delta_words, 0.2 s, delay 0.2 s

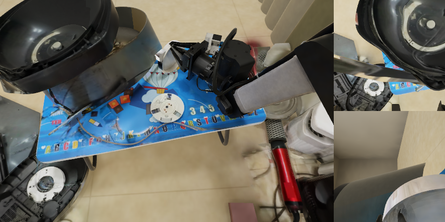R 14 362 397, -72 1 69, 1 100 0, 12. L -346 139 185, 2 89 46, 100 -1 -3, 92. Camera 453, -1 89 47, 100 2 0

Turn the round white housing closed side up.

R right 19 near 18 tipnear 3 tipright 2 close 1 L right 0 tipaway 0
